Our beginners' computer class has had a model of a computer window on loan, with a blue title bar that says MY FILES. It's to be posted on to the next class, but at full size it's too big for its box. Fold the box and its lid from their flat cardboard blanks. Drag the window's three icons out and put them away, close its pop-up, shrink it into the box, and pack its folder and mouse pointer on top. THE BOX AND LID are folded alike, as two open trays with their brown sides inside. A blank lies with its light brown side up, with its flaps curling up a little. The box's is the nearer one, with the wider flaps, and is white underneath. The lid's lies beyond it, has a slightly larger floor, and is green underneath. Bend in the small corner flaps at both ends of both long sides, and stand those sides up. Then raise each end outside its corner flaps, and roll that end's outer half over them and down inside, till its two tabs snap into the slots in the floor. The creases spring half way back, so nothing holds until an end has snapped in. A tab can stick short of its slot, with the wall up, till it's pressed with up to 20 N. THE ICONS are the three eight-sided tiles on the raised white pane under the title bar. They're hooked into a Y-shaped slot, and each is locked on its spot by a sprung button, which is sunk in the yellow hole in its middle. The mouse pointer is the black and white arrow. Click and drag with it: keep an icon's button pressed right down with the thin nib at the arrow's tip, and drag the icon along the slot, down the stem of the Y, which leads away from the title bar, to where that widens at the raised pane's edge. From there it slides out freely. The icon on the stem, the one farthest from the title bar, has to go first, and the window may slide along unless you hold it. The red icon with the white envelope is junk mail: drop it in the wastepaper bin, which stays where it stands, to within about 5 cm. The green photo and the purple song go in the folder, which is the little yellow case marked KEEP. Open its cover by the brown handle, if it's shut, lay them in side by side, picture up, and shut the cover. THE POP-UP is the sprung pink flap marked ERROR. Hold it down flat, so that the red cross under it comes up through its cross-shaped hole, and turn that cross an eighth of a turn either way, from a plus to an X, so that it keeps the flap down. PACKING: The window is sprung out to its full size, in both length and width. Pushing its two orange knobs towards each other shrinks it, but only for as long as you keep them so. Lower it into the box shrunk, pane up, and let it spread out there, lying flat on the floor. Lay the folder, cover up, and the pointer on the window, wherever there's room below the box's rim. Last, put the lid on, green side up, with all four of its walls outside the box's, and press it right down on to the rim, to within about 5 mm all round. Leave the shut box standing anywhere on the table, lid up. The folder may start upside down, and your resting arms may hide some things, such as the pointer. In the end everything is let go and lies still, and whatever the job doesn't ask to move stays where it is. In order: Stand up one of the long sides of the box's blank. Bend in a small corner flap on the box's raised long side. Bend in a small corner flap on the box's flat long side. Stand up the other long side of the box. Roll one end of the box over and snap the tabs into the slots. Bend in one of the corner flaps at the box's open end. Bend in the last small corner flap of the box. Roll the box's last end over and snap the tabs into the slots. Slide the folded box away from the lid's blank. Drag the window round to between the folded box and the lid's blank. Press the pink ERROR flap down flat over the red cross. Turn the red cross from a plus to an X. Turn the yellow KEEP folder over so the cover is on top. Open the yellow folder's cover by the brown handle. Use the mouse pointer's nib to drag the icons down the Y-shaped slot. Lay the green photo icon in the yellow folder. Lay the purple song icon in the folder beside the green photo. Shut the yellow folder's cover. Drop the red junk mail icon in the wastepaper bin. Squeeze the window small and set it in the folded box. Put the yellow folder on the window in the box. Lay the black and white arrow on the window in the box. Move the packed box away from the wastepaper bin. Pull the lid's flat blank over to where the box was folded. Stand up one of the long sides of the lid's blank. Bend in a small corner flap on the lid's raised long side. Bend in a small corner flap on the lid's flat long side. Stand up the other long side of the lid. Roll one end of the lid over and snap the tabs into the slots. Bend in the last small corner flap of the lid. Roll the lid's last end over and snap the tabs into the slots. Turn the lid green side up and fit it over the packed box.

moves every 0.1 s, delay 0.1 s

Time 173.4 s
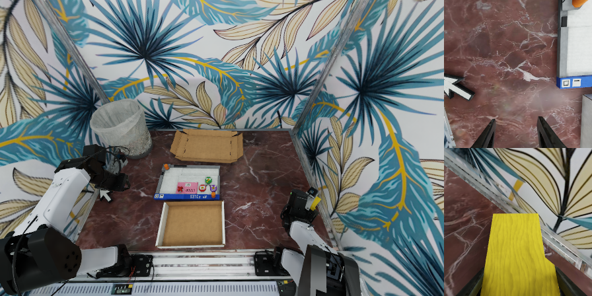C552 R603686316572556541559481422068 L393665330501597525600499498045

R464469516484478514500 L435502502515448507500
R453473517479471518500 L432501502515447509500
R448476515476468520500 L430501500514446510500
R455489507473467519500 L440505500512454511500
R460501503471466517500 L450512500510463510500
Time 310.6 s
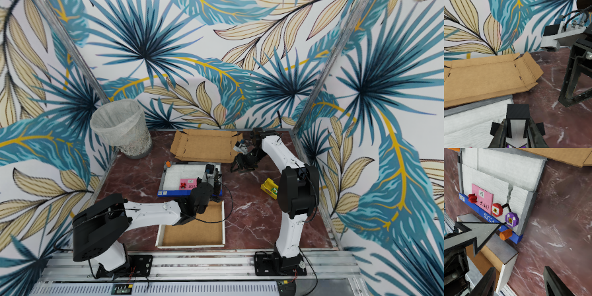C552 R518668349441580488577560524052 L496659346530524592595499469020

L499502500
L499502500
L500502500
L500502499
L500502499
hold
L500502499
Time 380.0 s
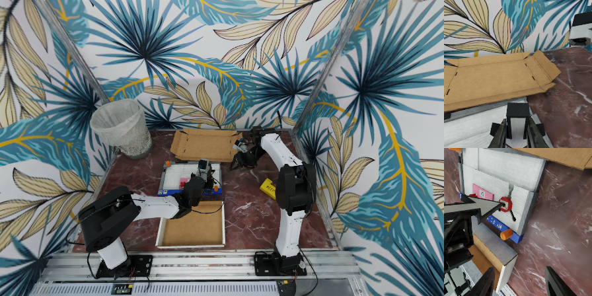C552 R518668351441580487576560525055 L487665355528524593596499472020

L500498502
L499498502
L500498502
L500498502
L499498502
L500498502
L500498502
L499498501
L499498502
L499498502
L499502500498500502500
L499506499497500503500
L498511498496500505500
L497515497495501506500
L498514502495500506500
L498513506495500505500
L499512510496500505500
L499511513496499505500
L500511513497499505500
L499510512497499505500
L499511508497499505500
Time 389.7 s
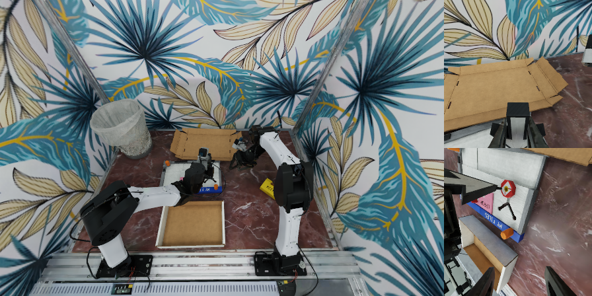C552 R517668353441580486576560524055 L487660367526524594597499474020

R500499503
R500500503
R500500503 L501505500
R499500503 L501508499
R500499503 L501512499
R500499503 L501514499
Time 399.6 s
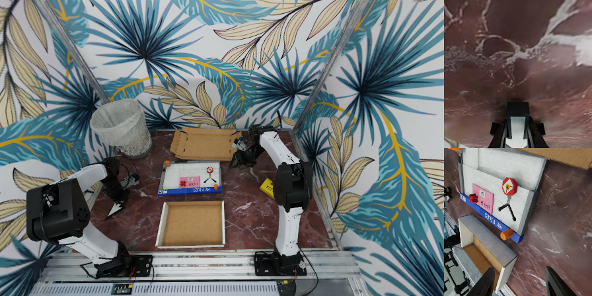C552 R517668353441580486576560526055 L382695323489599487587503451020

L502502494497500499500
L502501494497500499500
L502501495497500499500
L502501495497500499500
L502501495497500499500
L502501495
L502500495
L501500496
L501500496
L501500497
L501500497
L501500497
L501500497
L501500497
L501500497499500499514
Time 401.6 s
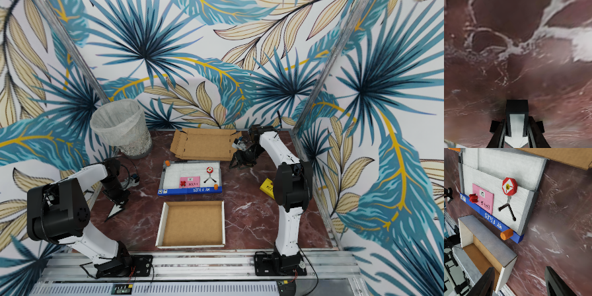C552 R517668353441580486576560526055 L383696321490598485587502451022

hold
hold
hold
hold
L500500500501499500520
L500500501501499500520
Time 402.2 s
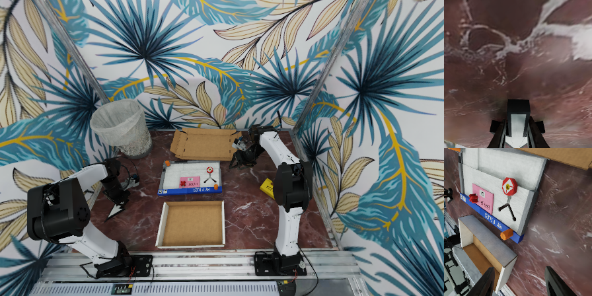C552 R517668353441580486576560526055 L383696321490598484587501451025

L500500501501500500511
hold
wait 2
L500476501
L500452500
L506436505502500499500
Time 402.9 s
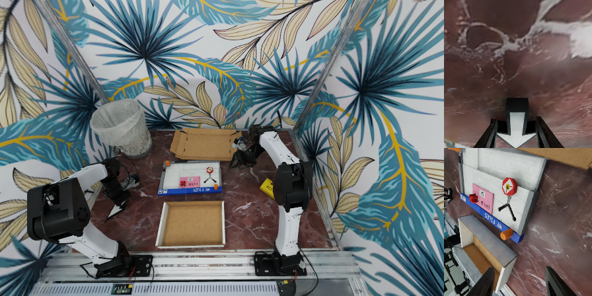C552 R517668353441580486576560526055 L383694321490598483587500451040

L514430507504501499500
L528450506503501497500
L540470505502502495500
L546483508503501494500
L535487508504499494500
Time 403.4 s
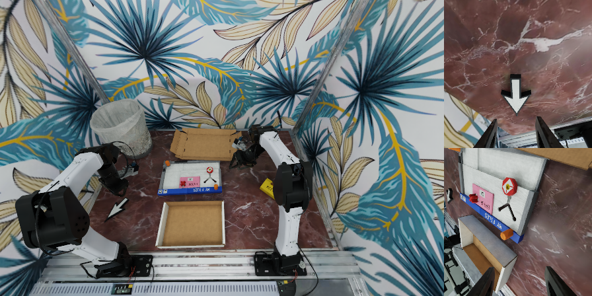C552 R517668353441580486576560526055 L389675326489599488585503447040

L533486514506498495506
L535485518508498494506
L541484522509499494500
L535487518507499494500
L535488518506498494500
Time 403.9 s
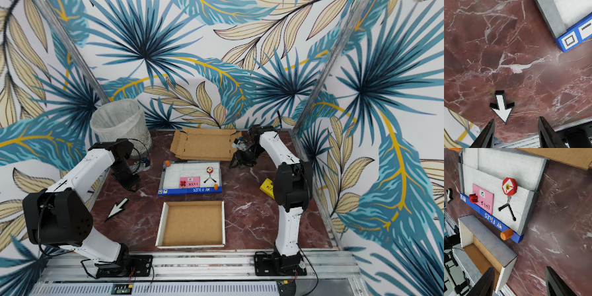C552 R517668353441580486576560526055 L403672332493600494583502444046

L536489519506498494500
L541489522506499494500
L535491517506499494500
L534490518506498494506
L536490519506498494506
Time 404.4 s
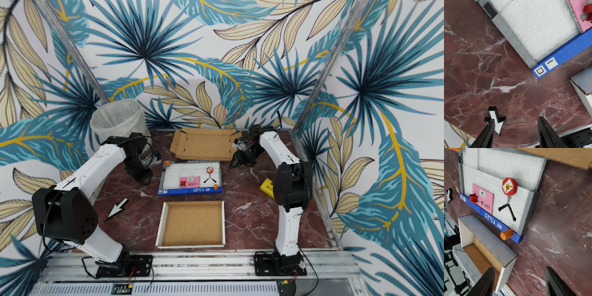C552 R517668353441580486576560526055 L416668337498600500581502442047

L543487525507499494500
L536490520506500494500
L535490519506499494500
L536490520506499493500
L542488525508500493500
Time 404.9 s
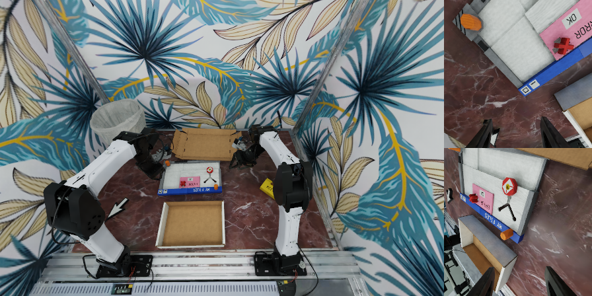C552 R517668353441580486576560526055 L428665344502600506580502441051

L537490520507500493500
L537495519506499494500
L539500520506499494500
L546503523506500494500
L538502519506500494500
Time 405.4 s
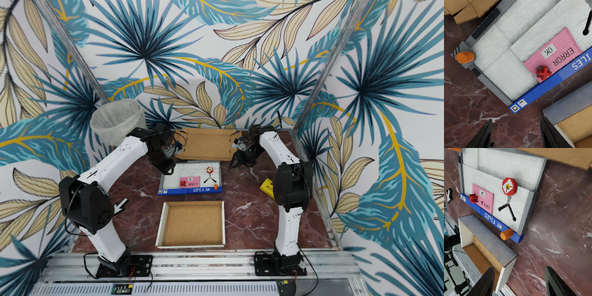C552 R517668353441580486576560526055 L442664349505599510579502439051

L537502520506499494500
L539502521507498493500
L547503524507499493500
L540503520506500494500
L540503521506499494500
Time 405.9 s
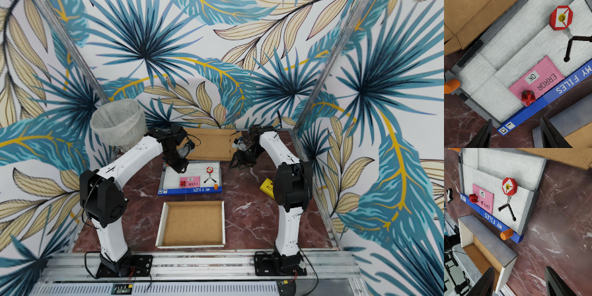C552 R517668353441580486576560526055 L455667354508599513577502437051

L540503521507499493500
L547503524507499493500
L540503520507500494500
L541503520506500494500
L540503520506499494500
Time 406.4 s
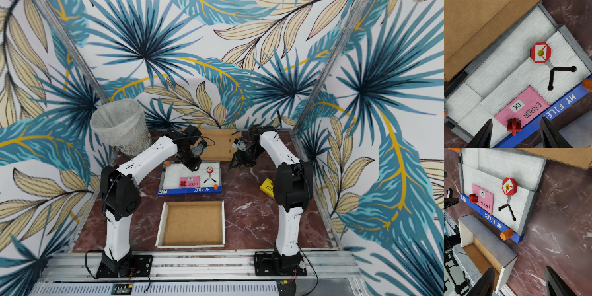C552 R517668353441580486576560526055 L469671359512598516576501435051

L545503524507499494500
L538503518506500495500
L532508515505499495500
L525510514505499496500
L523511515505499495500
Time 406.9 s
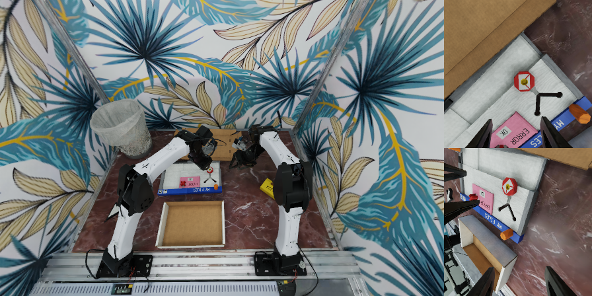C552 R517668353441580486576560526055 L481675363515597519575501434051

L521508514505499495500
L517507512505499496500
L513505511505499496500
L511506510505499496500
L509509508504499497500
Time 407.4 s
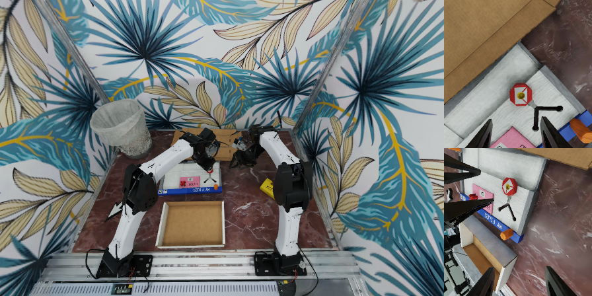C552 R517668353441580486576560526055 L485679365517596520576501434051

L508511506503499497500
L508508507503499497500
L509508507504499497500
L508505507504499497500
L508504506503499497500
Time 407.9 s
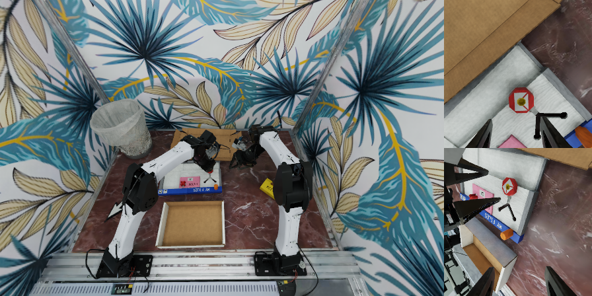C552 R517668353441580486576560526055 L485683365517596520576500435051

L508500506503499497500
L508499507504499497500
L508499506503499497500
L508499506503499497500
L507499505503500498500
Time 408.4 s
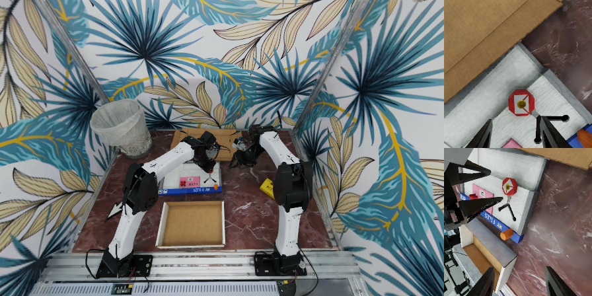C552 R517668353441580486576560526055 L485683366517596521576500435051

L507499505503500498500
L507499505503500498500
L507499505503500498500
L507499505503500498500
L507499505503500498500
L505500504
L502500503
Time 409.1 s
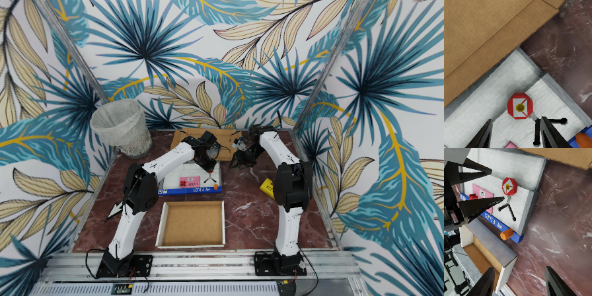C552 R517668353441580486576560526055 L487683366519596523575501434051

L500501502
hold
hold
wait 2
R508498493500503497500 L500507500
R517497486500506493500 L500512500
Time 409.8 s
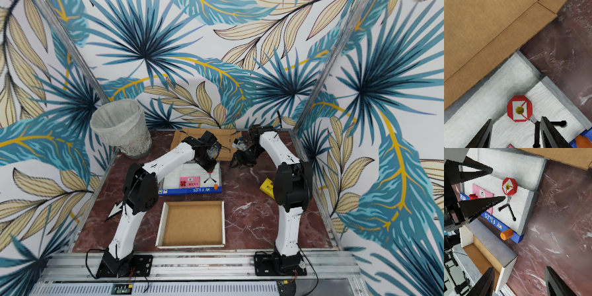C552 R517668353441580486576560526055 L487683367519595524575501434051

R522496480501508491495 L501514500
R523489482503509491495 L502513500
R521485488505509492495 L503510502
R515488494505507494500 L503507501
R513493494503506495494 L503506501
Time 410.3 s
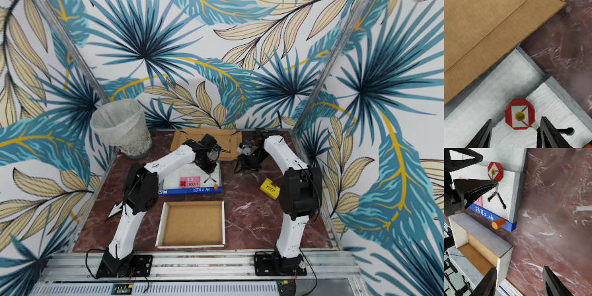C552 R523668347448584488582554519049 L487688366519595523576501435051

R512496494503505495495 L502507500
R512495493503505495500 L502508500
R512492493503505496500 L502507500
R511491494504505496500 L502507500
R512492493503505496500 L502507499
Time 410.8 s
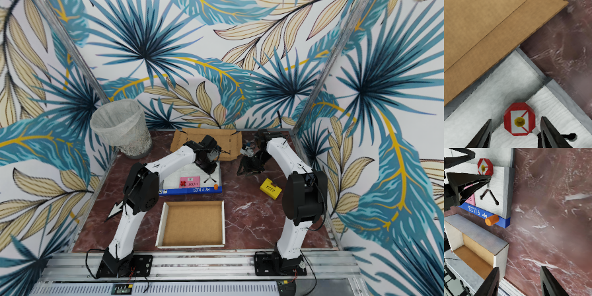C552 R526668344452587491586549515044 L487689367519595524576501435051

R511493493503504496500 L501508499
R508493495503503497500 L501506499
R506494497503502498500 L501504499
R504495498503502499500 L501504499
R504495498503502499500 L501504499
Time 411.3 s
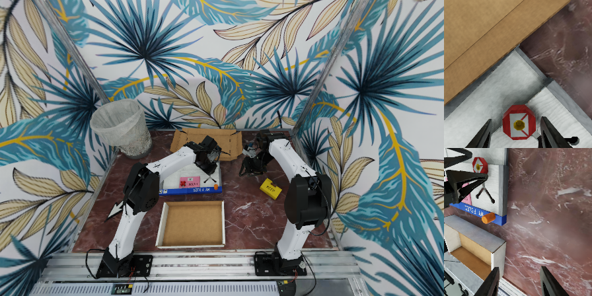C552 R528667343454588492587547514044 L487690367519595524576501435051

R504495498502502499500 L501503499
R504494498503502499500 L501503499
R504493498503502499500 L501503499
R504493498503502499500 L501503499
R503493498503501499500 L501503499
R503493498503501500500 L501503499
R503493498503501500500
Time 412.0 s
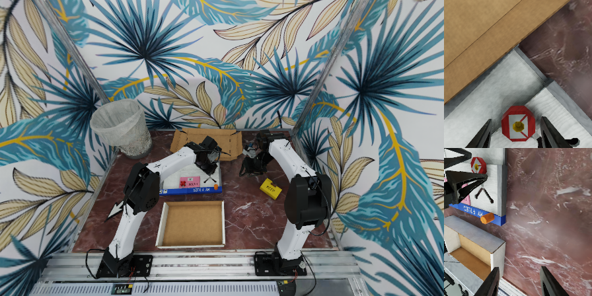C552 R528668343454589492588546513044 L487691367519595524576501435051

R503493498503502500500
R503493498503502500500
R503493498503501500500
R503493498 L499499501500499500495
R503493498 L499499501500500500495
R503493498 L500499501500500500492
R503493498 L500499501500500500495
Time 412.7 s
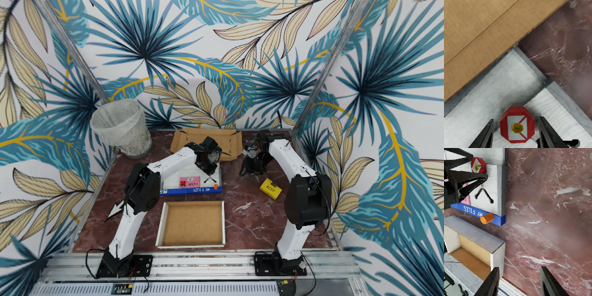C552 R528667343454589493588546513044 L488691366519595523576501435046

R502494498
R501497499
L500498501
L500498501
L500498501500500500495
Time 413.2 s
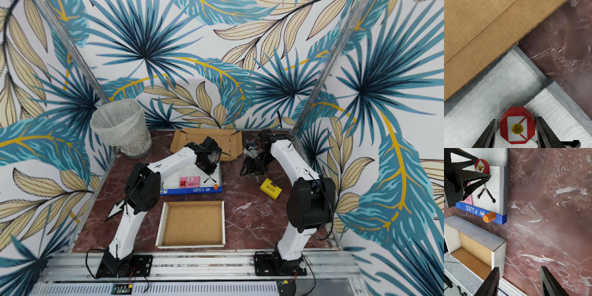C552 R529665342454589495588546514044 L488692366519595523576501435042

L500498501500500500495
L500498501500500500492
L500498501500500500493
hold
hold
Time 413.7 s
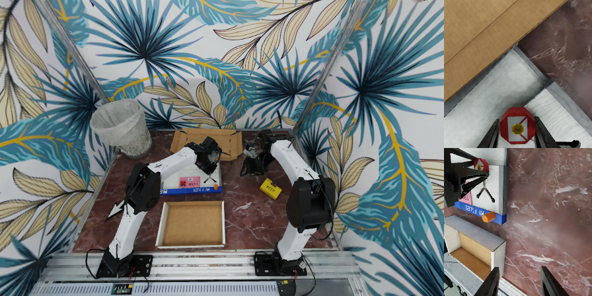C552 R529666342454589495588546514044 L488692366519595523576501435035

hold
L499498500500500500506
hold
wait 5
L500499506
L499498512
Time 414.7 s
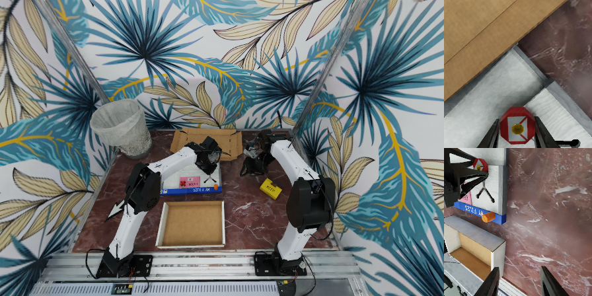C552 R529666342454589495588546514044 L488692366519596523576501435035

L499498517
L499498519
L498498520
L498498520
L497493511
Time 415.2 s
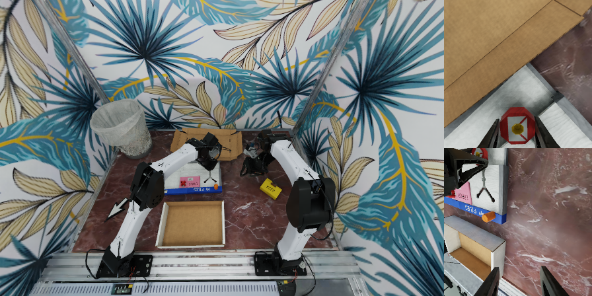C552 R529666342454589495588546514044 L488690373519595525577501436035

L497490502
L497487496498502501500
L498485495498502501500
L497486496498502501500
L498486496498502501500
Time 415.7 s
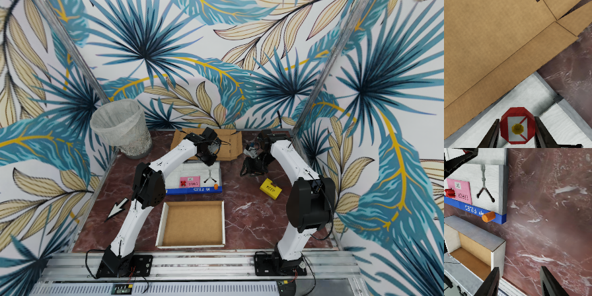C552 R529666342454589495588546514044 L488684376519595526577502437035

L497488496498502501500
L497491495497502501500
L497498495496502502500
L498502495497502501500
L498506495497502501500
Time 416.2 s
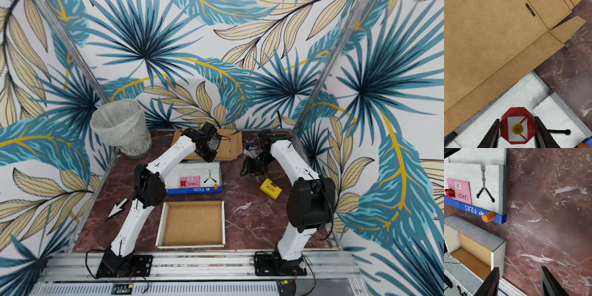C552 R529666342454589495588546514044 L488677376520594527577502436035

L498508495497502501500
L499505496498502501500
L499505496498502501500
L499505497
L499504498
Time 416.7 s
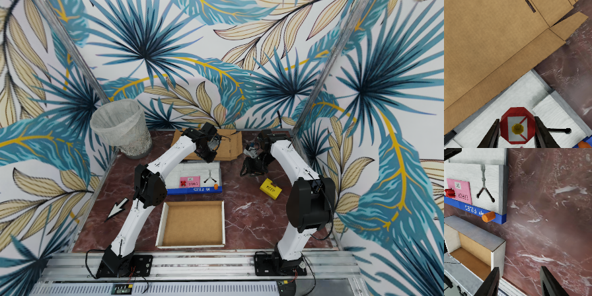C552 R529666342454589495588546514044 L487678375519595525577502436035

L499504498
L499504499
L500504499
L500504499
L500504499
L499504499
L499504499
L500504499
L500504499
L500504499
L483489491502498498500
L467475483504495496500
L454456477508492494500
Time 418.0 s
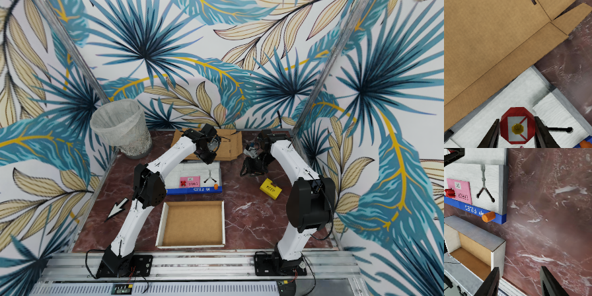C552 R529666342454589495588546514044 L484681372516596521577501437035

L455427489517489489500
L475434502518491488500
L475443498516491490500
L469456492512490492500
L457459480509489493500
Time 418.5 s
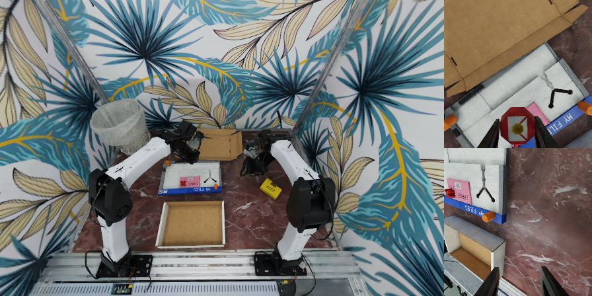C552 R529666342454589495588546514044 L468663365520592534583502445035

L451447480512487492500
L449439484515486491500
L449441485516486492500
L446449491516484494500
L442456496516482496500
